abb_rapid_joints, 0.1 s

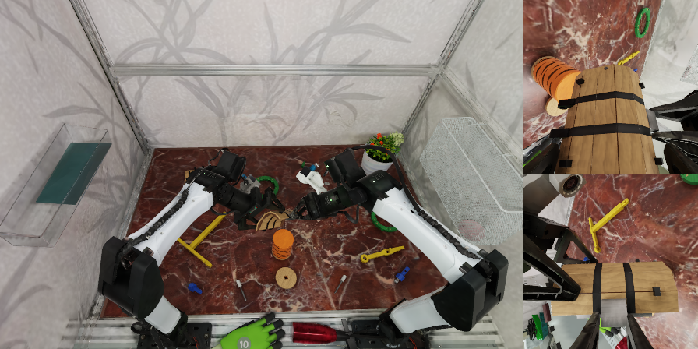R joints 29 86 81 -56 -36 18, 256 -44 236, 5 71 -70, 40 -66 -64, 23. L joints -27 91 80 -55 46 -42, 261 35 221, -8 -77 -63, 12 -64 76, 93. Camera -124 66 885, 63 -1 -78, -1 -100 1
T_ROB_R: MoveAbsJ [29.0,85.5,80.9,-56.0,-36.5,17.9], vmax, fine, tool0;
T_ROB_R: g_MoveTo 23.3;
T_ROB_L: MoveAbsJ [-26.8,91.3,80.1,-55.3,46.0,-42.0], vmax, fine, tool0;
T_ROB_L: g_MoveTo 93.0;

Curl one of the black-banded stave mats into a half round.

T_ROB_R: MoveAbsJ [28.8,85.5,80.7,-58.8,-36.5,17.7], vmax, fine, tool0;
T_ROB_R: g_MoveTo 0.0;
T_ROB_L: MoveAbsJ [-26.3,91.8,80.9,-56.7,47.2,-41.2], vmax, fine, tool0;
